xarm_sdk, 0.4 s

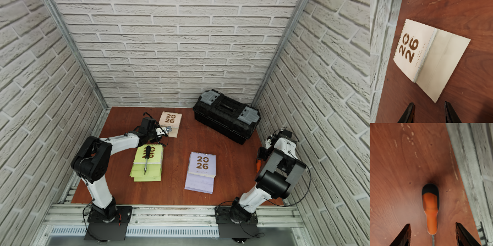R 262 -498 74, 16 -5 -99, -35 -94 -1, 55. L 444 107 86, 67 -28 -69, -74 -29 -61, 34. Camera -130 -50 876, 63 0 -77, 0 -100 1
right.set_servo_cartesian([262.2, -498.5, 74.1, -179.6, -9.9, -20.8])
right.set_gripper_position(501)
left.set_servo_cartesian([444.1, 106.7, 86.2, -138.6, -23.5, -88.0])
left.set_gripper_position(314)

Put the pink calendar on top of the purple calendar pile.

right.set_servo_cartesian([262.2, -498.5, 74.1, -179.6, -9.7, -20.8])
right.set_gripper_position(502)
left.set_servo_cartesian([514.9, 63.8, 63.1, -125.5, -11.5, -115.4])
left.set_gripper_position(284)
